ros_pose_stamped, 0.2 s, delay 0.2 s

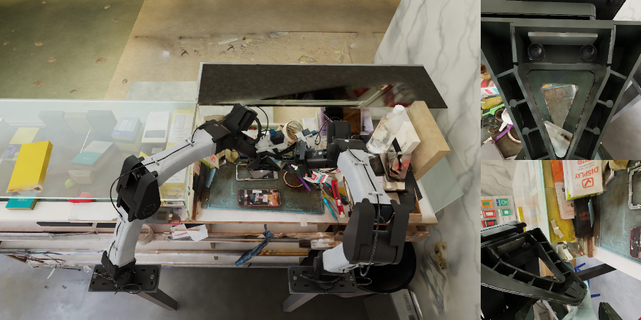R 300 -174 237, 19 89 -41, -6 -41 -91, 51. L 299 -164 233, -17 -84 -51, -98 20 1, 46. Camera -173 -45 938, 56 0 -83, 1 -100 1
right_pose: {position: {x: 0.3000, y: -0.1738, z: 0.2366}, orientation: {x: -0.837, y: 0.077, z: -0.065, w: 0.538}}
right_gripper: {position: 0.0506}
left_pose: {position: {x: 0.2989, y: -0.1642, z: 0.2327}, orientation: {x: 0.552, y: -0.670, z: 0.311, w: 0.386}}
left_gripper: {position: 0.0457}

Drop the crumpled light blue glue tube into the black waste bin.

right_pose: {position: {x: 0.2984, y: -0.1722, z: 0.2288}, orientation: {x: -0.842, y: 0.095, z: -0.048, w: 0.530}}
right_gripper: {position: 0.0059}
left_pose: {position: {x: 0.2988, y: -0.1637, z: 0.2324}, orientation: {x: 0.553, y: -0.670, z: 0.310, w: 0.385}}
left_gripper: {position: 0.0175}
